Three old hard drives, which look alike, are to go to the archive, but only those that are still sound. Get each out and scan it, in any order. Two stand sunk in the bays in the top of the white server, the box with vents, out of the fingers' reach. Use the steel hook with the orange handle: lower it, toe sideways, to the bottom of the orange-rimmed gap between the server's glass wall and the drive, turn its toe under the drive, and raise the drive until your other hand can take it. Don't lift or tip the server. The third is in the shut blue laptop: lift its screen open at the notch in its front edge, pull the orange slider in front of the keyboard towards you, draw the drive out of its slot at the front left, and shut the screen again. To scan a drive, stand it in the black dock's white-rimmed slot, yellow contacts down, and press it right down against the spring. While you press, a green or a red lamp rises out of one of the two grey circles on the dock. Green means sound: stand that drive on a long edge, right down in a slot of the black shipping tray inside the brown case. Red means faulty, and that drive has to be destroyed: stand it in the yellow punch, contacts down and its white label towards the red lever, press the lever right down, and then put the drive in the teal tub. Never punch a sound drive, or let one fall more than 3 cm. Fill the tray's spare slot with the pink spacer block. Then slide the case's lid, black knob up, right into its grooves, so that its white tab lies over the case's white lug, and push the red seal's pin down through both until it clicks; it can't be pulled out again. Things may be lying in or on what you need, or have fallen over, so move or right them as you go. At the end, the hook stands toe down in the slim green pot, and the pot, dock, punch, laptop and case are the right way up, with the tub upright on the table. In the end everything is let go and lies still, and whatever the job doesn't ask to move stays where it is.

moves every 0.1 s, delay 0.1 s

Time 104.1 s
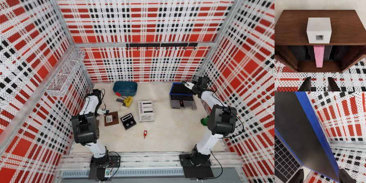C550 R615677416505561579542427554051 L407693352449586496512503401024

R486548470483534537481
R486551470482535537500
R486555469481536535500
R486558469480537534500
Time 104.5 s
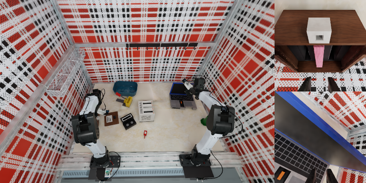C550 R610684412503568573578452541014 L407693352449586496512503401024

R487556468480536530500
R488553469481534527500
R490547470483529522500
R492543471484525517500
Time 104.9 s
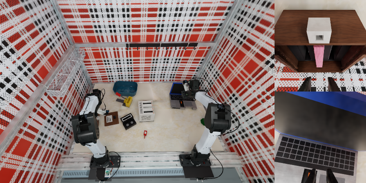C550 R604695409503578563598487513014 L407693352449586496512503401024

R494537473485519512500
R496533475486514508500
R499528477488509505500
R501523478489505502500
